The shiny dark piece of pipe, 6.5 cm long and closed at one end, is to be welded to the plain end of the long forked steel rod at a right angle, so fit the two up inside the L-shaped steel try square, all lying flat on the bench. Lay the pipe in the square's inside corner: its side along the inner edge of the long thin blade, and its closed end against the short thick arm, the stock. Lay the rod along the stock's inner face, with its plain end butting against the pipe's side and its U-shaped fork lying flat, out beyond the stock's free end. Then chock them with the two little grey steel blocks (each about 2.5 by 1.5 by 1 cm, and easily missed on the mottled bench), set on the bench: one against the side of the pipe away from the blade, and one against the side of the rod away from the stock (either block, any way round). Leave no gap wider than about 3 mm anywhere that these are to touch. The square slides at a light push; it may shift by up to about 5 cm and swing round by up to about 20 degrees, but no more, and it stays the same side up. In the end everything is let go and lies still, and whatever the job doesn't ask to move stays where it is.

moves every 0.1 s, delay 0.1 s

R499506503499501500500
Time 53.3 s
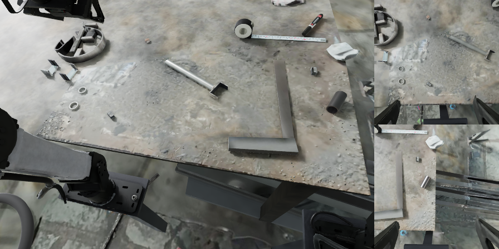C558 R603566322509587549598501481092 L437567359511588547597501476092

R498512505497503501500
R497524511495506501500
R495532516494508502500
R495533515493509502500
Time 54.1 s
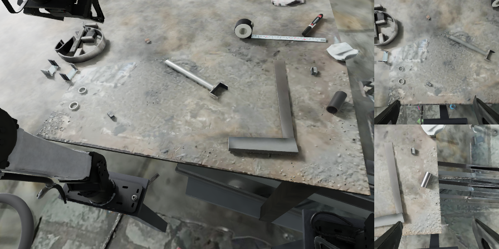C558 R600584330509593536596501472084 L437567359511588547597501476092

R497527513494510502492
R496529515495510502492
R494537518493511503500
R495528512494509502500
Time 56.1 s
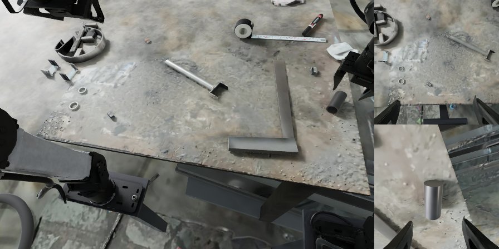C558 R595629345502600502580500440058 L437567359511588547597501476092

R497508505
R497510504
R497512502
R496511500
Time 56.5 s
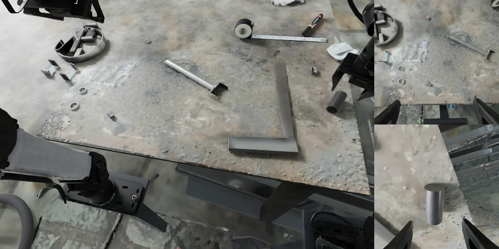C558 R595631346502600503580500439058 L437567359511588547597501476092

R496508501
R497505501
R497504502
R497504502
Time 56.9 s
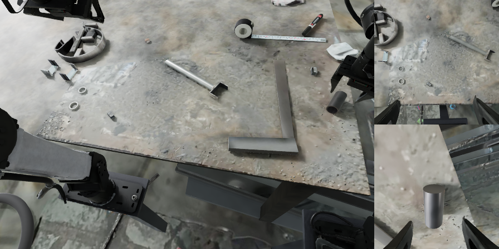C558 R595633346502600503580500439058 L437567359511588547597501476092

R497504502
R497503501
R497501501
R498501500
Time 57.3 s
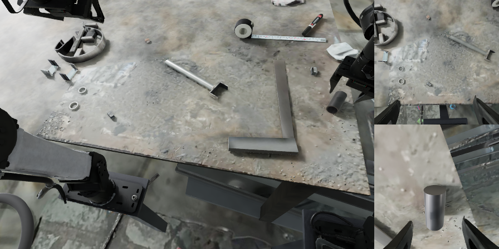C558 R594633346501600503579501439058 L437567359511588547597501476092

R499500501
hold
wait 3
R499504501
R499508501499501501500
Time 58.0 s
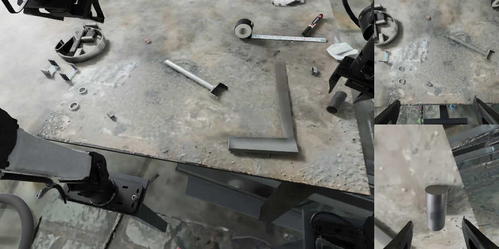C558 R594634346501600503579501439058 L437567359511588547597501476092

R499514500
R499516499497501501500
R499514498
R500509498
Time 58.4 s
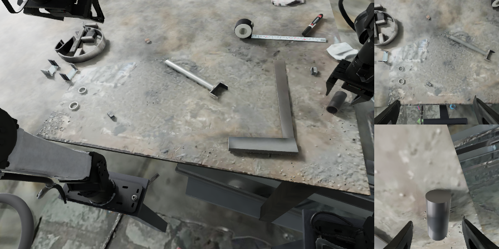C558 R594638347500600501579501438058 L437567359511588547597501476092

R500507499
R500507499499501501500
R500509498
R500510498
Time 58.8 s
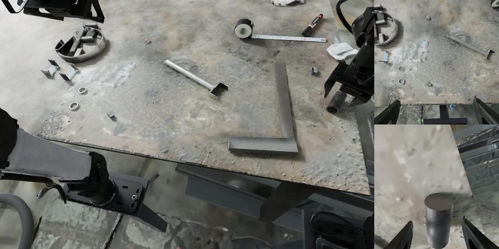C558 R593640347500600500579500438058 L437567359511588547597501476092

R500509498498500500500
R501506498
R501503499
hold
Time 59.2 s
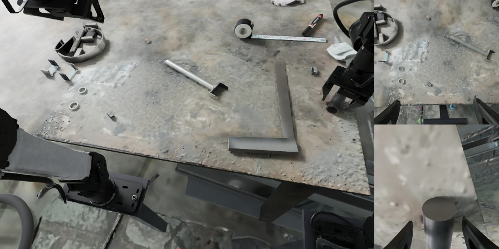C558 R593643346499600499578500438058 L437567359511588547597501476092

hold
hold
R500499500500500500460
R500499500500500500460
R500499500500500500463
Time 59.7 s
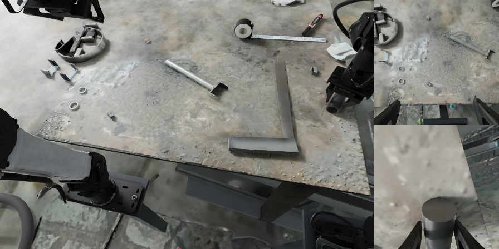C558 R593643346499600498578500438034 L437567359511588547597501476092

R500499500500500500469
R500499500500500500469
R500499500500500500469
R500497500500501500490
R500495501500503500490
R499492503501509500490
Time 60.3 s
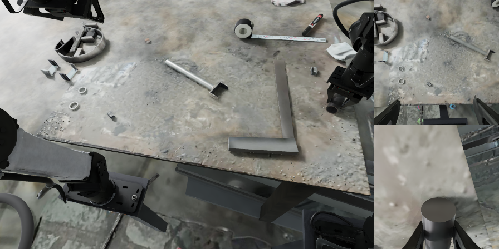C558 R593643346499600498578500438032 L437567359511588547597501476092

R498490504501516500490
R497489507502522500490
R496488511503526499490
R495488514503528499490
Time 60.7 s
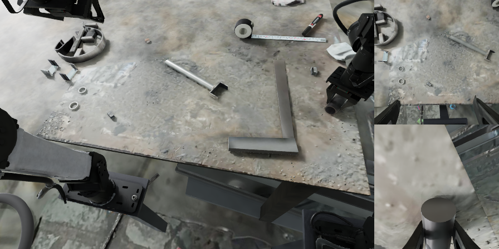C558 R592642345499600496568498427032 L437567359511588547597501476092

R494490515503529499490
R495493515503530499490
R495496513502530499490
R496497512502531499490
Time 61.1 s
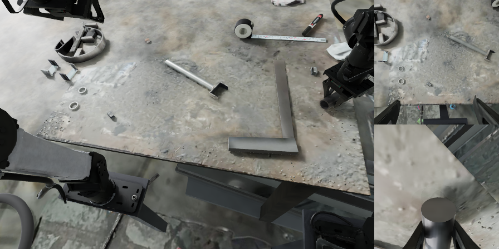C558 R590641348499600497546498411032 L437567359511588547597501476092

R496498511503531499490
R498498511503531499490
R498499510502530499490
R499500510502529499490
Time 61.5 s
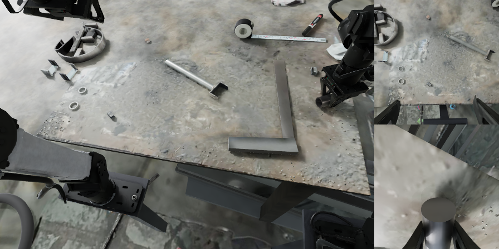C558 R589642348499600497519497402032 L437567359511588547597501476092

R500500510503527499490
R501499510504522499490
R502499509503518499490
R502500506502513499490
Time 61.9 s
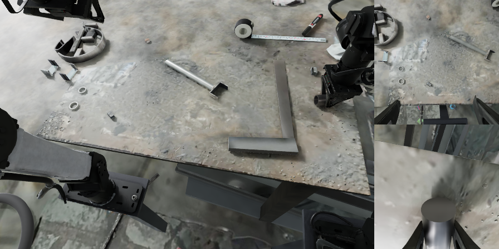C558 R588643350498600498494498400032 L437567359511588547597501476092

R501500505502508499490
R502500505502505499528
R502500504501503499528
R502500504501502499522
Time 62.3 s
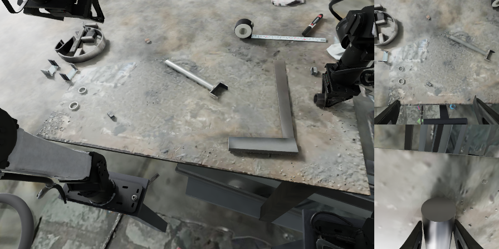C558 R588643350498600499486498401047 L437567359511588547597501476092

R502500504
R502499504
R501499503
R502495503
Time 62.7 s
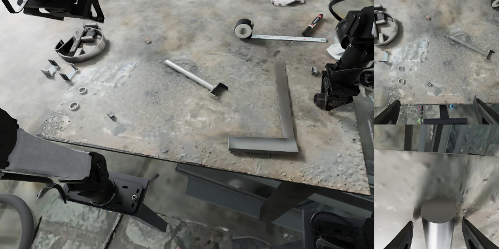C558 R588643350498600499485498401058 L437567359511588547597501476092

R502491503
R501485503501497499500
R501480502501494499500
R501477500501486499500
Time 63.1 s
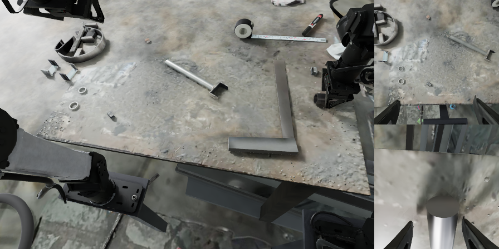C558 R588642351498600499485499401058 L437567359511588547597501476092

R501473502502479499500
R502472503503473499500
R502472504504470499500
R501476504504462499500
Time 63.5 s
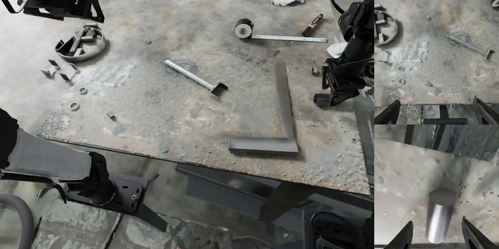C558 R588638351498600496501496400058 L437567359511588547597501476092

R502480503505455499500
R502482503505443499500
R502483502505433499500
R502483502504424500500
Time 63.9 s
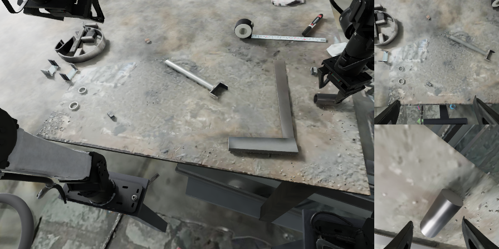C558 R588637351498600496542497409058 L437567359511588547597501476092

R502483501504419500500
R502483503505416500500
R501485502504414500500
R501485502504413500500
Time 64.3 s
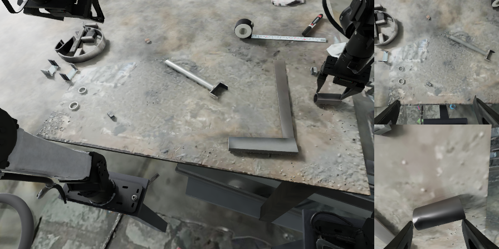C558 R588636351498600496593500462058 L437567359511588547597501476092

R501485502504413500500
R501485502504413500500
R500485502504413500500
R500485503504416501500
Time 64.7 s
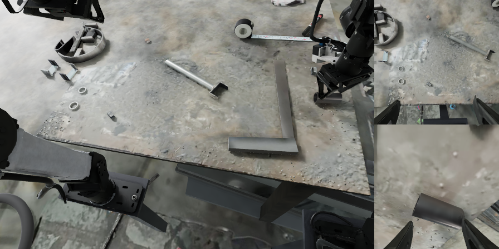C558 R589636350499600496591502542058 L437567359511588547597501476092

R499485503504419501500
R499485503504432501500
R499486502504443501500
R499486502504462500500
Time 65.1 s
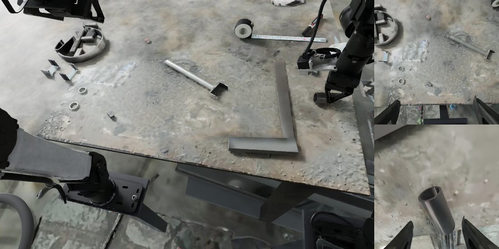C558 R589636350500600496541503591058 L437567359511588547597501476092

R499486502503476500500
R499486501503487500500
R499486502504492501500
R499486502504495501500
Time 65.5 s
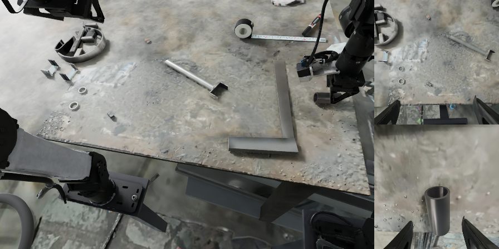C558 R589636350500600496519504598058 L437567359511588547597501476092

R498486501503496501500
R498487501503497501500
R498491502
R498495501
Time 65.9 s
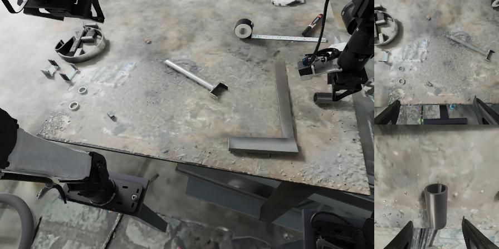C558 R589633351501600499516501599058 L437567359511588547597501476092

R498498500
hold
hold
hold
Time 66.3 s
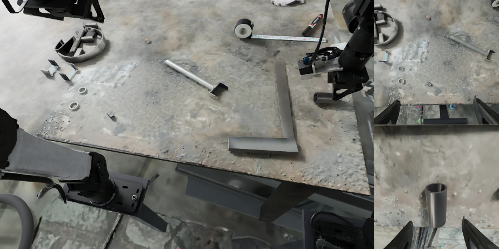C558 R589633351500600500515500599058 L437567359511588547597501476092

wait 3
R501505499501500499500
R501509499503499498500
R501515497502498498500
R500520491498498498500
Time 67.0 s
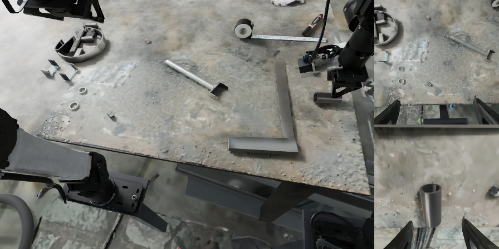C558 R589632353500600504515496599058 L437567359511588547597501476092

R501523489496498498500
R501520489496499498500
R502521489495499498500
R502522490495499499500
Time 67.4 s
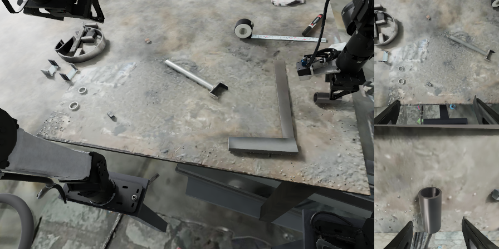C558 R588634353500600505514495599058 L437567359511588547597501476092

R502523491495499499500
R502525489494499499500
R502527488493500499500
R502526487493500499500
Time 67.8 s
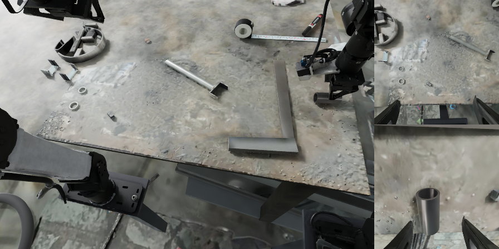C558 R589635354500600507513493599058 L437567359511588547597501476092

R502526487493500499500
R502525487492500499500
R502525487492500499500
R502524488493500499500
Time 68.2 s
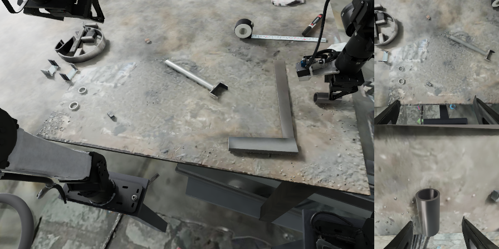C558 R589635353500600507513493599058 L437567359511588547597501476092

R502523488493500499500
R502519489494500499500
R502512493496500499500
R502505498
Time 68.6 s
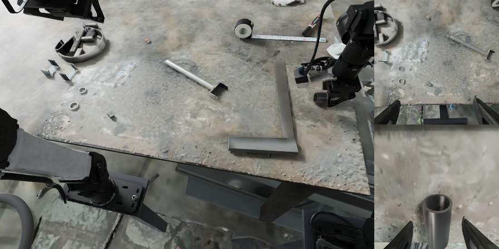C558 R589641351500600501513499599058 L437567359511588547597501476092

hold
hold
hold
hold
R500500500500500500460
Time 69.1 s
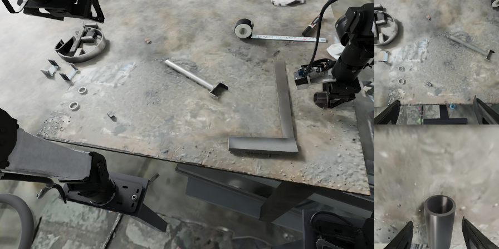C558 R589641350501600500513500599058 L437567359511588547597501476092

R500500500500500500460
R500500500500500500463
R500500500500500500469
R500500500500500500469
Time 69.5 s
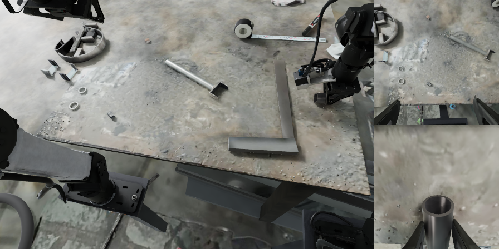C558 R589641350501600500513500599032 L437567359511588547597501476092

R500500500500500500469
R500493499 L505505502500498500500
R500487500 L509509504500495500500
R498480500501505500490 L519518507501490499500
R495473502502510500490 L524524508501485499500
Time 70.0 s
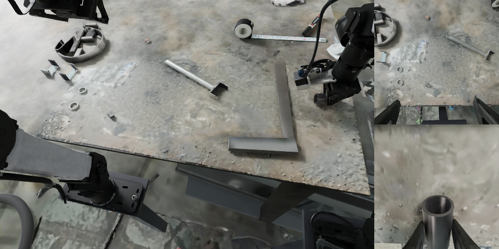C558 R589641349501600498513502599032 L440569360510588547597501477092

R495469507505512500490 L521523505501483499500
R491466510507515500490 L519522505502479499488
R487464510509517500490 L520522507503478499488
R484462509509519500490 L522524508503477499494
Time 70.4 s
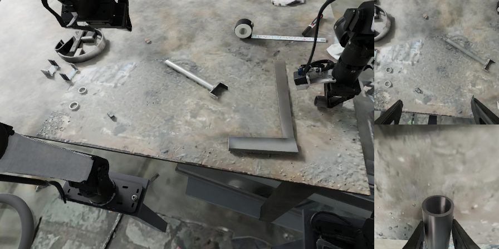C558 R587640346501600494522506597032 L449578363505587548599501488083

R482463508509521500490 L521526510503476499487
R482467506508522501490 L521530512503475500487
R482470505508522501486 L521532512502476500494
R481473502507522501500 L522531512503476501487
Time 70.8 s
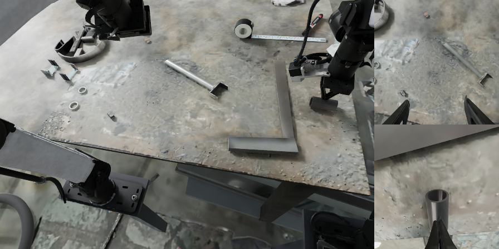C558 R583634347501600497538502592000 L459587366497586551600500507068

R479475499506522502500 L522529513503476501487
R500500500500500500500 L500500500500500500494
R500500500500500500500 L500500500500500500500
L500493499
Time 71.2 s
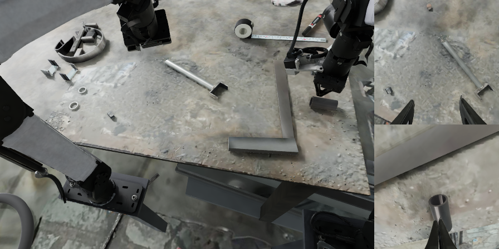C558 R578632347501600500549500587000 L465595369489587549598501520056

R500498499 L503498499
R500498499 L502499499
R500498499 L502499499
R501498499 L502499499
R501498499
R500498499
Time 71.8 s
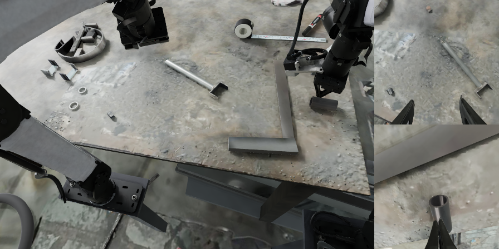C558 R579632347501600499548500588000 L465594368490586549598501518056

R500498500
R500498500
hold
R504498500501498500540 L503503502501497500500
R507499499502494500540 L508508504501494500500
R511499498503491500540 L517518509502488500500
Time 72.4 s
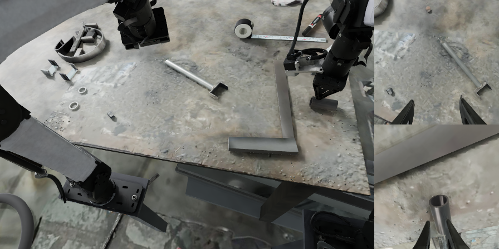C558 R579632347501600499547500588028 L466594368490586550598501519056

R514498499504488499519 L523527513502483500500
R512494501505489499509 L520523513503484500500
R510492502506489499500 L520519515505481499500
R510493502506489500500 L523515519507479498500
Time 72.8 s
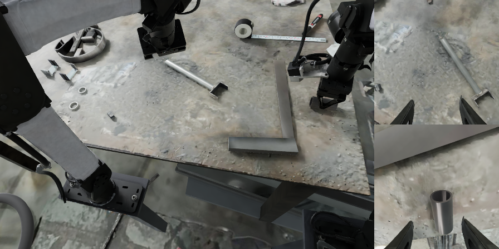C558 R582634345501600499541500591057 L473604370482586547595504530056

R510493502505490500500 L523515518507480498500
R507497502503493500500 L523519517506479498494
R503501504502495500500 L524520517507478498494
R502503504502496500500 L522517516507480498500
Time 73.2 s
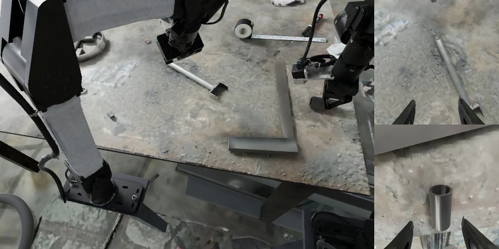C558 R584634345502600501535498594057 L481611374473584547588502547051

R502508503501497500500 L521522514506480499500
R502513501499498500500 L521522515506479499500
R502515501 L521521515506480499500
R501516501498498500500 L514523511505482499493
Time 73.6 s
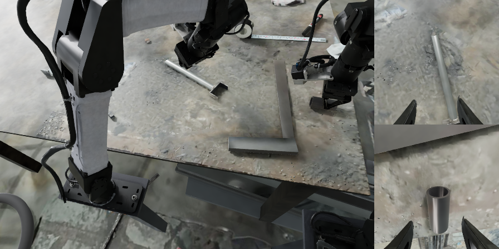C558 R584635346502600503534497594057 L489619378464582544578501562050

R501515499497498500500 L508520509505485499493
R502513499497498500500 L504518507505487499500
R502512500 L503516506504489500500
R502511501 L503513505503491500500
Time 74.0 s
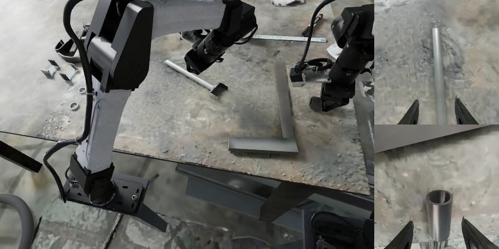C558 R584638345501600501534498594057 L491627380458581541569499573044

R502509501 L503510505503493501500
R502509500 L502509504502495500500
R502510500 L501509504501497500500
R501511500 L500510504
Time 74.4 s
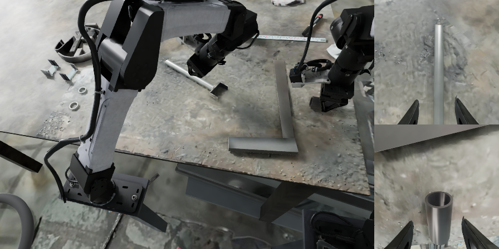C558 R584639346501600501534498594057 L492630380456580540564497577044

R501511500 L499512504
R502510499 L498512503
R502509499 L497511502
R501508500 L496510501
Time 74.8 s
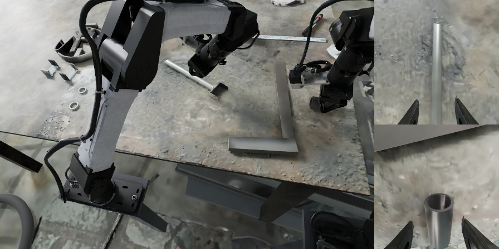C558 R584640346501600501534498594057 L492630381456580540564496577044

R501507500 L495510500
R502507500 L495510500
R502505500 L495510500
R501503500 L496509500
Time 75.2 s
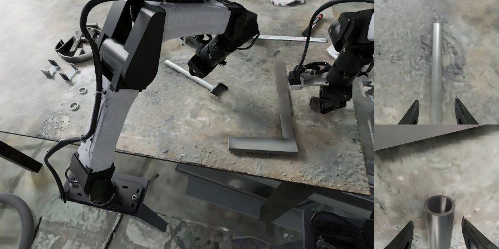C558 R584641346501600500533499594057 L492631381456580540564496577044

L496506500
L498503501
L499500501
hold
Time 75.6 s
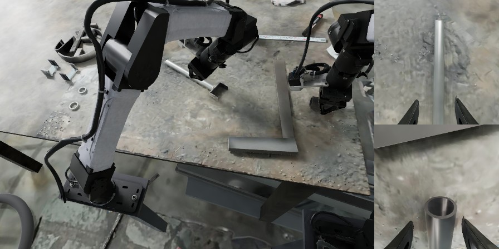C558 R584642346501600500532499595057 L492633380455580539564498577044

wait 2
R500501500
R500502500
R500502500
R500502499
R500502499499500501460
R500501499499500501460
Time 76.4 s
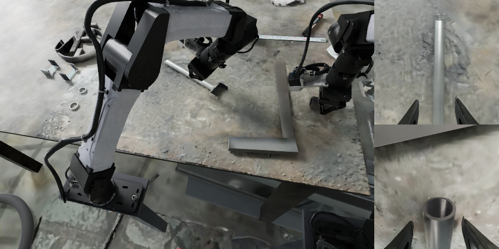C558 R584642346502600500532499595047 L492633380455580539564498577044

R500500499499500500464
R500500499499500500469
R500500499500500500469
R500500500500500500469
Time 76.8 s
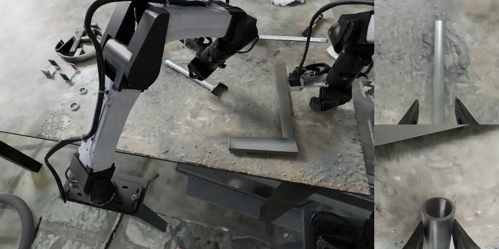C558 R585642346501600500532499595032 L492633380455580539563498577044

R500494499 L499504503500501500500
R500488499 L498509504500503500500
R497478500501506501490 L496517504499503500500
R495469503503512501490 L493522501496504502500
R488463509507519500490 L494521500495504503500
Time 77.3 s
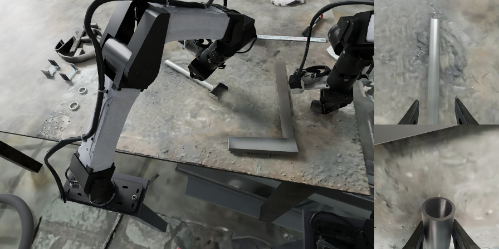C558 R584642342501600494533505594032 L492636383457580541563494577044

R482459512510524500490 L494520498494503503500
R475458511511527500490 L496517496495503503500
R470460510511528500490 L497514496495503502500
R468465508511529501490 L498510496496503501500
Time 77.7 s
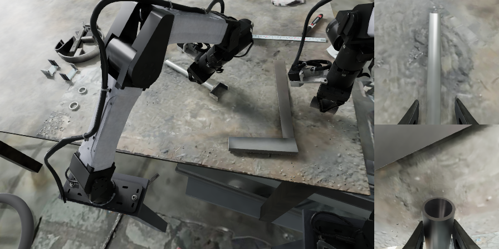C558 R581636341501600495552504585032 L491641384456580540564497577044

R468468506511530501490 L498507496496502501500
R467472503510530501490 L498506495496502501500
R467477499509531501490 L499505495496502501500
R467482496507531500490 L499504495496502501500
